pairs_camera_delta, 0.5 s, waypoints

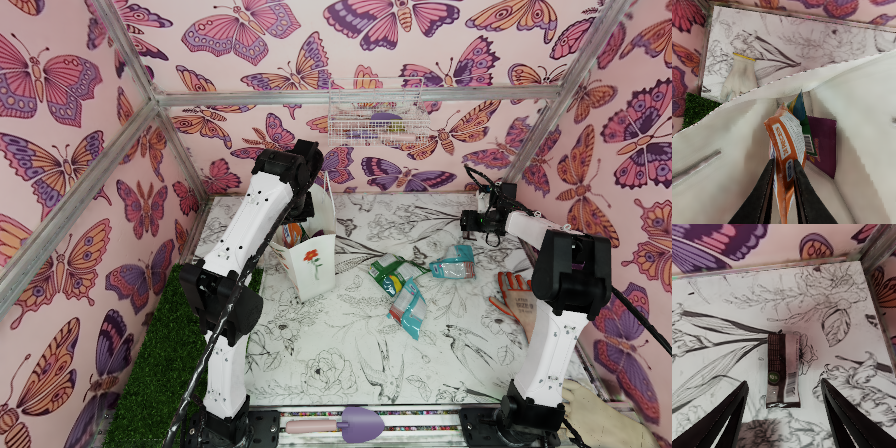R 464 -3 958, 7 5 100, 99 8 -7, 76. L -119 -13 732, -18 33 93, 96 -12 23, 20. Camera 798, -1 -64 -77

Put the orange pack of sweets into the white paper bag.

R: position x=+0 y=+1 z=+0 grip=+1 | L: position x=-3 y=+8 z=+6 rotation rx=-1.8 ry=-1.7 rz=+0.1 grip=+25
